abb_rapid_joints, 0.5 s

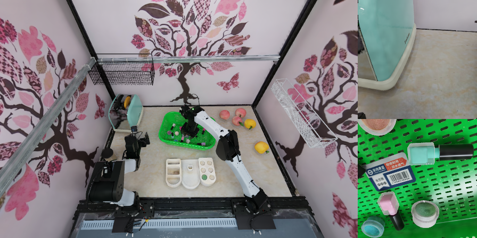R joints 35 148 145 -83 -7 66, 402 5 72, -1 13 -99, -50 -86 -11, 40. L joints 0 86 22 44 -4 -1, 392 323 118, 94 9 -32, 10 -100 0, 94. Camera -132 65 887, 64 0 -76, -1 -100 -1
T_ROB_R: MoveAbsJ [35.4,147.7,144.7,-83.4,-6.6,65.6], vmax, fine, tool0;
T_ROB_R: g_MoveTo 40.4;
T_ROB_L: MoveAbsJ [0.2,85.7,22.4,44.0,-4.1,-1.3], vmax, fine, tool0;
T_ROB_L: g_MoveTo 94.2;

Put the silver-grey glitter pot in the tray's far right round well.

T_ROB_R: MoveAbsJ [35.5,148.5,145.3,-84.4,-6.6,65.7], vmax, fine, tool0;
T_ROB_R: g_MoveTo 40.8;
